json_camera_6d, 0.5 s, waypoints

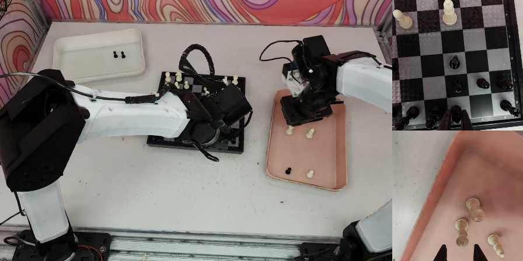R 243 -27 771, -3 32 95, 97 -20 10, 25. L 35 9 766, 12 6 99, 98 15 -13, 8. Camera 708, -1 -53 -85
{"right": {"position": [0.243, -0.027, 0.771], "rotation": [-0.225, -0.925, 0.307, 0.974, -0.202, 0.103], "gripper": 0.025}, "left": {"position": [0.035, 0.009, 0.766], "rotation": [0.156, -0.987, 0.045, 0.980, 0.149, -0.132], "gripper": 0.008}}

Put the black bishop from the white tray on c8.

{"right": {"position": [0.243, -0.027, 0.771], "rotation": [-0.225, -0.925, 0.306, 0.974, -0.203, 0.103], "gripper": 0.025}, "left": {"position": [0.037, 0.004, 0.760], "rotation": [0.144, -0.989, 0.019, 0.982, 0.140, -0.129], "gripper": 0.000}}
